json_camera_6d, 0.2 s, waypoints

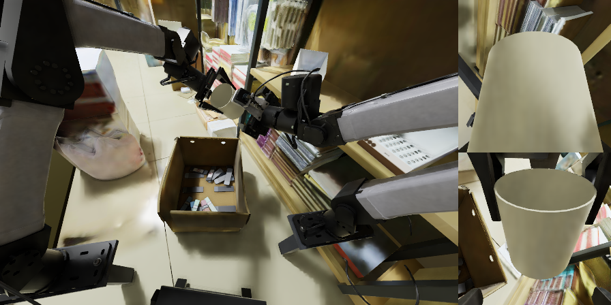R 58 -132 482, -55 -35 76, 45 -89 -9, 91. L -11 -174 495, 83 42 36, 48 -88 -8, 85. Camera 277, 8 -66 -75
{"right": {"position": [0.058, -0.132, 0.482], "rotation": [-0.707, -0.294, -0.643, 0.449, -0.889, -0.089], "gripper": 0.091}, "left": {"position": [-0.011, -0.174, 0.495], "rotation": [-0.284, -0.239, 0.929, 0.477, -0.875, -0.079], "gripper": 0.085}}

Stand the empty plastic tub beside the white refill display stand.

{"right": {"position": [0.056, -0.139, 0.478], "rotation": [-0.688, -0.296, -0.663, 0.461, -0.883, -0.084], "gripper": 0.092}, "left": {"position": [-0.011, -0.176, 0.495], "rotation": [-0.283, -0.239, 0.929, 0.477, -0.875, -0.080], "gripper": 0.044}}
